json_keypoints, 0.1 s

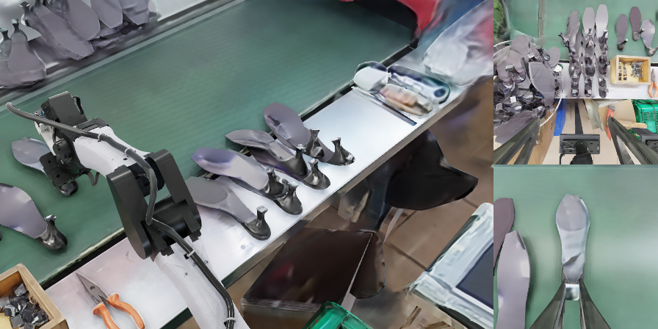R 659 -300 55, 65 -1 -76, -2 -100 0, 14. L 273 272 339, 49 -1 -87, 1 -100 2, 92. Camera -192 16 878, 51 -51 -69, -69 -72 1
{"right": {"points": [580.9, -298.3, 146.6, 658.8, -282.3, 55.1, 658.3, -316.7, 55.1]}, "left": {"points": [214.7, 272.7, 443.8, 273.8, 215.7, 340.0, 272.8, 327.4, 338.2]}}

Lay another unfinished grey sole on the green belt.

{"right": {"points": [581.9, -298.8, 145.5, 660.1, -291.9, 54.2, 659.4, -311.8, 54.3]}, "left": {"points": [214.7, 272.7, 444.0, 273.9, 215.6, 340.3, 272.9, 327.4, 338.4]}}
